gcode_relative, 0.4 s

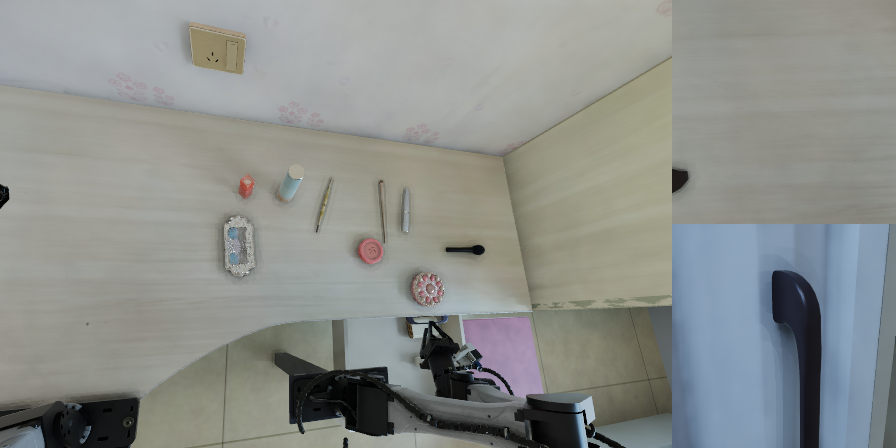R 109 -521 -95, 78 -19 -59, -60 1 -80, 28. L 279 269 309, 47 -2 -88, -4 -100 1, 93. Camera 146 8 705, 27 -32 -91, -4 -95 32

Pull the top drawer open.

T1 G91 G1 X7.7 Y-2.5 Z-6.6 A-0.3 B0.4 C-0.2 S27.2
